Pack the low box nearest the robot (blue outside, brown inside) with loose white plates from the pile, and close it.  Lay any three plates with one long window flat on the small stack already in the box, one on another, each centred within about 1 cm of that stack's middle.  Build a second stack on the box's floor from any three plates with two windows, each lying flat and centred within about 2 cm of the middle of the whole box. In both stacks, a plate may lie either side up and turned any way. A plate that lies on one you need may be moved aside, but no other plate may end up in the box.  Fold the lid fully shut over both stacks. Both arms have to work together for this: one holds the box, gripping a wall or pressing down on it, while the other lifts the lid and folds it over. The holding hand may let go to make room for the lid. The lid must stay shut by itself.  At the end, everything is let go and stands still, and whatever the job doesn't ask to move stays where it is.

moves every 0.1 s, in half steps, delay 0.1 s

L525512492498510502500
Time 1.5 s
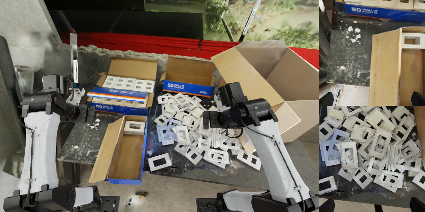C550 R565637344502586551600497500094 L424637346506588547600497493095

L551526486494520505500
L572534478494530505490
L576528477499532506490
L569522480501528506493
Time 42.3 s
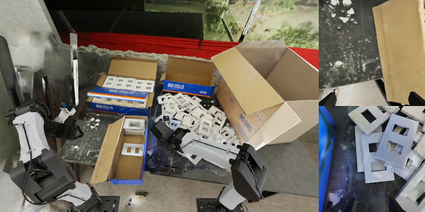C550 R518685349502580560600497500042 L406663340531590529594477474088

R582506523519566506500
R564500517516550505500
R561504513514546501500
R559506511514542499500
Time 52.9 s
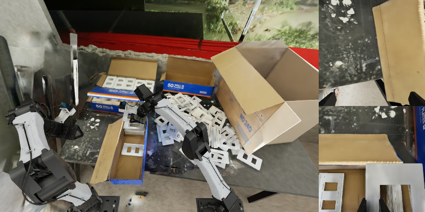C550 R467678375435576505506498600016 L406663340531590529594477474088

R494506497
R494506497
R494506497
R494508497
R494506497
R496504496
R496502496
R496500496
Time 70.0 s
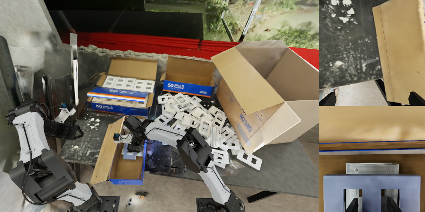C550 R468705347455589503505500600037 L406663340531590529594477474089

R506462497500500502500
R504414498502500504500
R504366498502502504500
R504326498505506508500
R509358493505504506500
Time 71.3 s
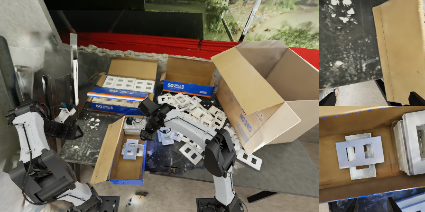C550 R488678352456589510521500598037 L406663340531590529594477474089

R582488521505512510500
R578486523507512511500
R580492519507512509500
R580500517507512509500
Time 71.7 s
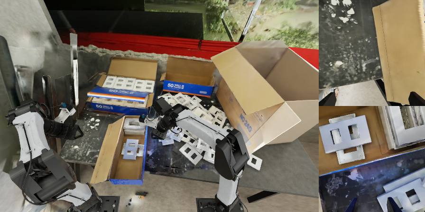C550 R504681355457589514532500595037 L406663340531590529594477474089

R578506519507512509500
R576510519507512509500
R574514520507512509500
R566514518509510509500
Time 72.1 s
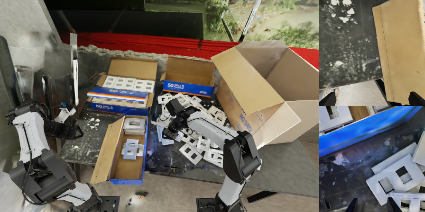C550 R517685358459589518541500591037 L406663340531590529594477474089

R556512515509508509500
R545506512509506509500
R527494508509502509500
R523492506509500507500
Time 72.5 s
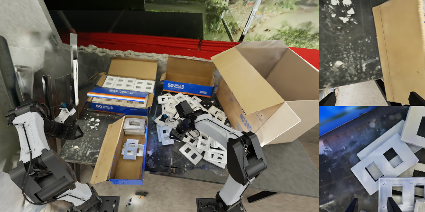C550 R526690360460589521547500588037 L406663340531590529594477474089

R518490504509500507500
R522494502507502507500
R522494500507502507500
R520492500507500507500
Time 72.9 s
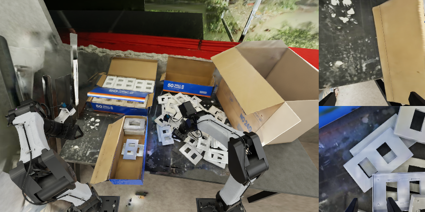C550 R529692362460589523549500587037 L406663340531590529594477474089

R518490500507500507500
R516490501507500507500
R518492498507500507500
R512490497505498508500
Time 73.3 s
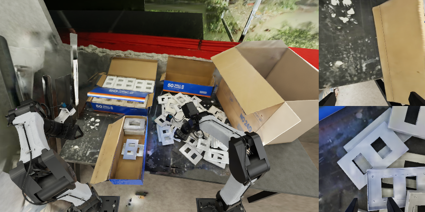C550 R532693362460588524550499587037 L406663340531590529594477474089

R508486495505498508500
R502484496507498507500
R501484494506498505500
R501484494505498506500
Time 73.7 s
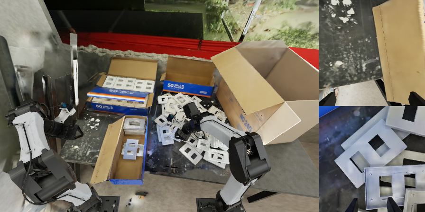C550 R533693363459588524550500586037 L406663340531590529594477474089

R501484494505498506500
R501486494505498506500
R501486494505498506500
R501486494505498506500
R501486494505498506500
R501486494505498506500
R501486494505498506500
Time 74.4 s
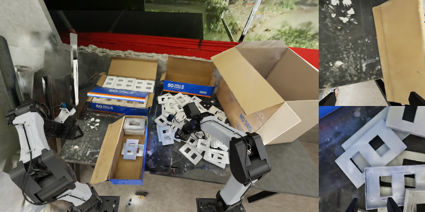C550 R533692362458587525550499586037 L406663340531590529594477474089

R502490498
hold
hold
hold
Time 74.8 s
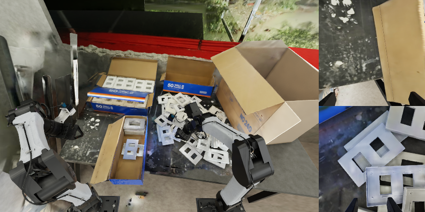C550 R533691362457586526550499587037 L406663340531590529594477474089

hold
hold
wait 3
R495522506484496497500
R487544513465494495500
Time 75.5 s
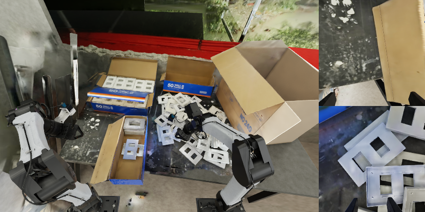C550 R533691362456586525549499587037 L406663340531590529594477474089

R485568511465494495500
R488588497471494494500
R496574478480496496500
R494552482488496497500
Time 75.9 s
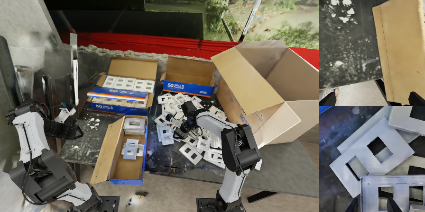C550 R531700364458590513548510587037 L406663340531590529594477474089

R491540489492498499500
R491538489494498499500
R493536489494498499472
R495532490492500499472
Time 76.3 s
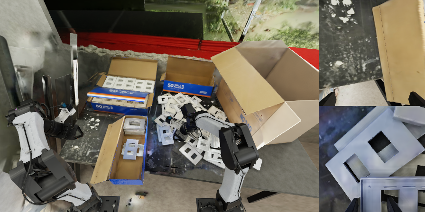C550 R531703364457589513547510587025 L406663340531590529594477474089

R495526492492500499485
R495526492492500497487
R495526490492500497487
R497526490492500497487
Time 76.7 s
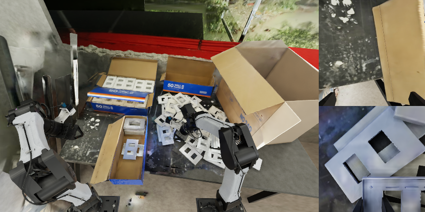C550 R531703364457589513547510588024 L406663340531590529594477474089

R484516499492500495490
R472506506491502493490
R457506516491502493490
R452506520493502493490
R465474515495504492490
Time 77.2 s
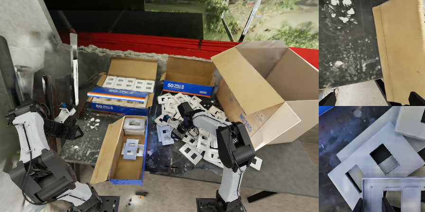C550 R525701367457589513546510588024 L406663340531590529594477474089

R479442510497504494490
R475416492499498494490
R468404479501492494490
R448398454501486494490
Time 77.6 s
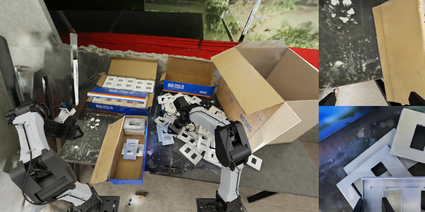C550 R520692368457589513545509589024 L406663340531590529594477474089

R435394443504482496490
R431424440502482496490
R433454440501484494490
R439480445499486492490
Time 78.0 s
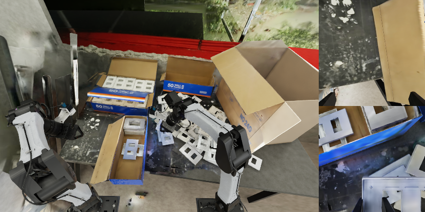C550 R509679362454588511535507594024 L406663340531590529594477474089

R436492451501488494490
R430494458504488496490
R424502462506488497490
R446504481506494497490
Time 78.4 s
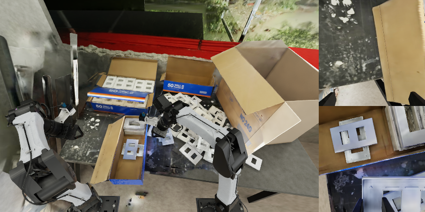C550 R497677351454588506524506597024 L406663340531590529594477474089

R444508481506494497490
R438512477506494495490
R425512470506490495490
R414512463506488497490
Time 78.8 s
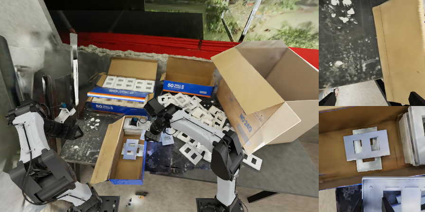C550 R489676347453588505518504598024 L406663340531590529594477474089

R419512465506490497490
R430514476506492495490
R440514483506496495490
R461514493506498495490
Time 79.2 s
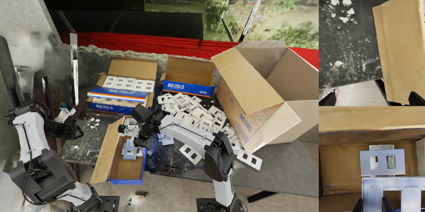C550 R476676339452588503509502600024 L406663340531590529594477474089

R469514493503500494490
R472512496504500496490
R467514495504500496490
R471518490503500494490
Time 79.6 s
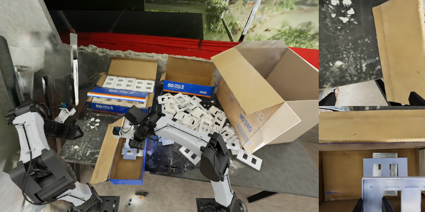C550 R472676338452587503507501600024 L406663340531590529594477474089

R473516492503500494490
R476516496503500494490
R478514496
R478516496501500494490
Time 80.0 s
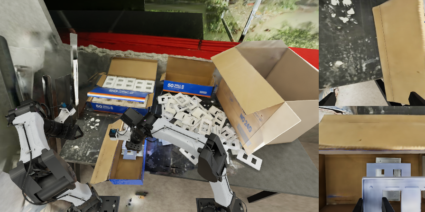C550 R469676336451587503505499600024 L406663340531590529594477474089

R484518495501500494490
R488518499501502494490
R492518501501502494490
R492518501501502494490
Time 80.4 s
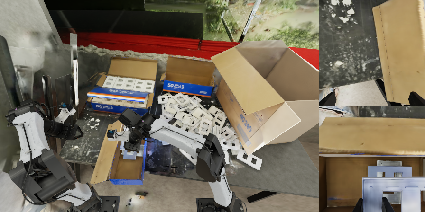C550 R468676335451587503504499600024 L406663340531590529594477474089

R492518501501502494490
R494518501501502494490
R492518501501504494490
R494514503499504494490
R494510503
R496508504
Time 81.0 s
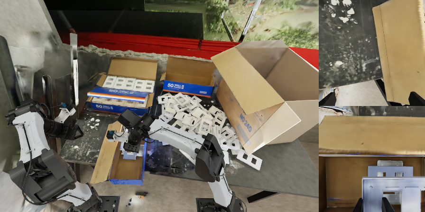C550 R467677335452588503504499600024 L406663340531590529594477474089

R496510502
R496510502
R496510502
R496510502
R496510502
R496510502
R496510502
R498510500
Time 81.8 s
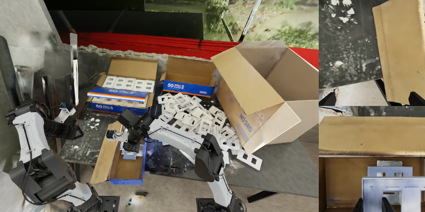C550 R467678336453588503505499600024 L406663340531590529594477474089

R500506500
hold
hold
R500532500504498498490
R500562500508494495490
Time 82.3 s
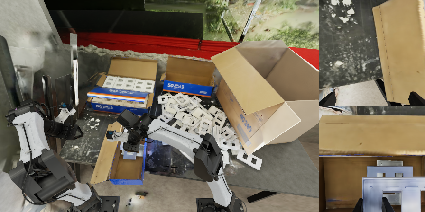C550 R467678336454589503505499600024 L406663340531590529594477474089

R502578498509492493490
R500588498508494495490
R494588505508496499490
R493576507506496501490
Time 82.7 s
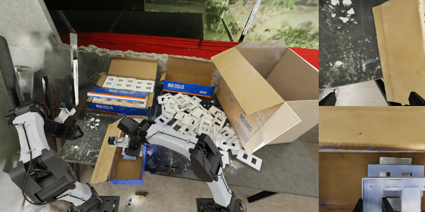C550 R469689334457590504504498600024 L406663340531590529594477474089

R493572507506496503490
R491564507506496505490
R492554505505498506490
R492548505504498504490
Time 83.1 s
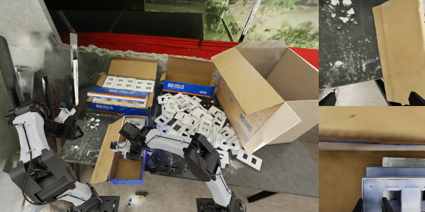C550 R469701335457590505503496600024 L406663340531590529594477474089

R494532503504498502517
R498520502504498502517
R500512500502498502514
R504514498
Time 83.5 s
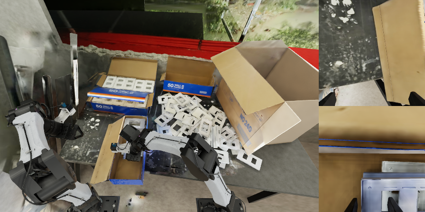C550 R467703335456590506503495600040 L406663340531590529594477474089

R506512495
R506512495
R506482497500500500500
R506452499500502502500
R504424502500504502500
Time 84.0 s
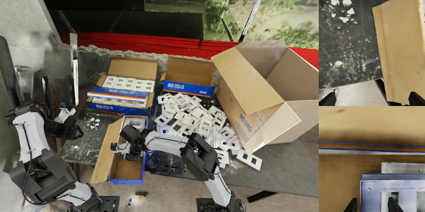C550 R468703335457590506503495600040 L406663340531590529594477474089

R500416504503506506500
R507402509499522506500
R519396512494536503500
R528402520490548499500
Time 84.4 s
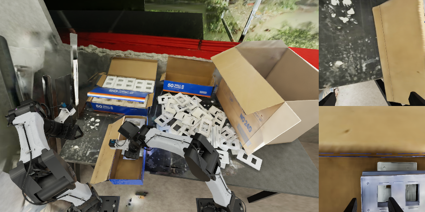C550 R467694336456590508510497599040 L406663340531590529594477474089

R532410525490554499500
R540436523486558495505
R544456526485560491505
R547468530485562491509
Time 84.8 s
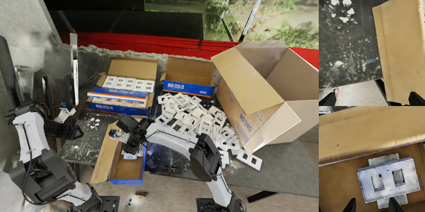C550 R469684339460591513535502594044 L406663340531590529594477474089

R545478534485562491507
R545486534485560491510
R545490536485560491507
R545496538485560491509 L506522479501498488500
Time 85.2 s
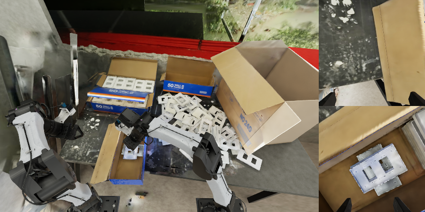C550 R474679343466592518559507580056 L406663340531590529594477474089

R548504540485558491506 L510542459500496476500
R539508529489544491500 L511540463500498478500
R537508529489540493500 L515540465502500474500
R537506531489540493500 L519542466503500470500
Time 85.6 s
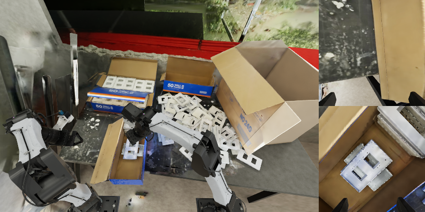C550 R479679347473594520577509564062 L406670334539588528592466479089

R533504531491538493500 L523546464501498468500
R537506535491540493500 L520550458501496464500
R541510535491542493500 L524552454503496460500
R539510531491540493500 L524552454501496460500
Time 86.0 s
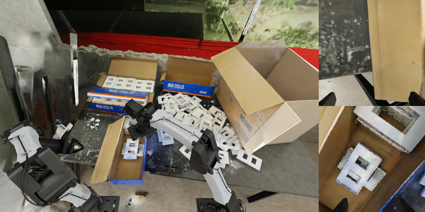C550 R482678351477595520587511548062 L408678326551581529586451484089

R539512533491542493500 L528550449503496460500
R537514533491544493500 L530548449505496459500
R534514527491538493500 L528540455503496464500
R532524521495542486500 L535544461503496464500
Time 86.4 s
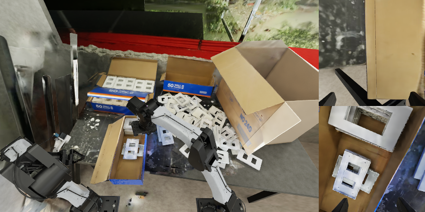C550 R485679355482596520595511530062 L410688317564570531576436491089

R527530516496542482500 L537542467505496463500
R523530512498536482500 L534538471505496467500
R523536508498536482500 L532534481504496472500
R520534504500536482500 L533526489504496476500
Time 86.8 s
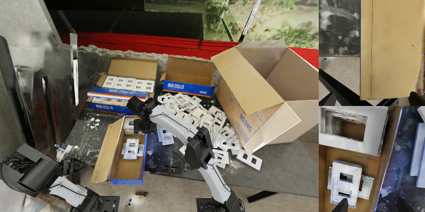C550 R487683358492597521599506512062 L414694312573560533565424493089

R516532503502532482500 L536522493504496476500
R514524501503524486500 L528514496502496480500
R514520499501516488484 L524510498502496482500
R516516501501510492484 L524506500503496484500
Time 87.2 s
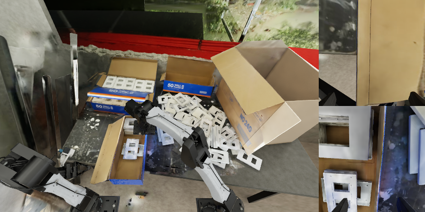C550 R487686357499598522600501500055 L418698311577554534559420494089

R514518503501506492491 L526506500500496482500
R514522501501504492500 L526504500500496482500
R514524501501502492500 L526504500500496482500
R514526501501502492500 L528504500500496482500
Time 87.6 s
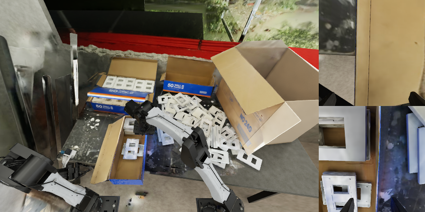C550 R488688357500598522600501498047 L420700310579550535555417495089

R512518501501502494500 L524502500501496484500
R510510503501502494500 L518498500501498486500
R510506501501502494500 L514496501501498488500
R510506501501500494500 L514494501501498490500
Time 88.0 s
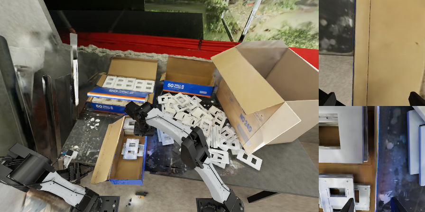C550 R488689357500598521600500497047 L422701310580548536553415496089

R510506501501500494500 L514492501501498490500
R510506501501500494500 L514492499501500490500
R510506501501500494500 L514492499501500490500
R510506501501500494500 L514492499499500490500
R510506501 L514492499499500490500
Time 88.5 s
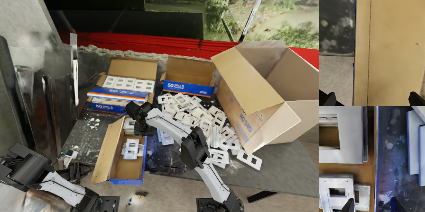C550 R488689358501598522600500497047 L421701311580548536553415496089

R508506499 L514492499499500490500
R508506497 L514492499499500490500
R506506497 L514492499499500490500
R506506497 L514492499499498490500
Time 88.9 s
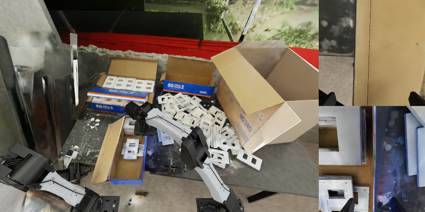C550 R488689358502597523600499497047 L422701311580548537553415496089

R506506497 L514492497499498490500
R506506497 L514492499499498490500
R506506497 L514492499499500490500
R506506497 L512492499499500490500
R504506498 L512492499499500490500
R504506498 L512492499499500490500
R506506497 L512492499499500490500
R504506498 L512492499499500492500
R504506498 L512492497499500492500
R506506497 L512492497499500492500
R504506498 L512492499499500492500
R504506498 L512492499499500492500
R506506497 L512492499499500492500
R508514495495500494460 L522494496499500490500
R510524495493500491460 L534496495501500486500
